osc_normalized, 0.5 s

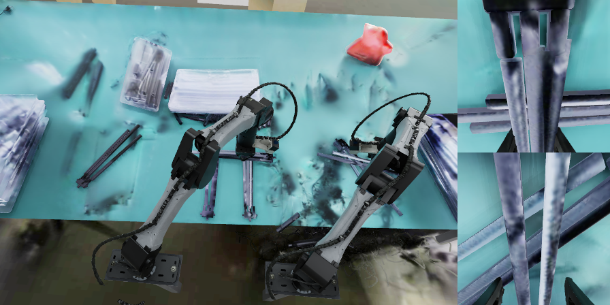R 407 -507 25, 0 5 -100, 98 -19 -1, 59. L 403 -42 23, -3 3 -100, -100 -1 3, 34. Camera -111 -3 869, 52 2 -85, 7 -100 3

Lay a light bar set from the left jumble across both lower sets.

[-0.002, 0.001, -0.002, 0.000, 0.012, 0.000, 0.60, 0.001, -0.002, 0.000, -0.006, 0.010, 0.000, -0.59]
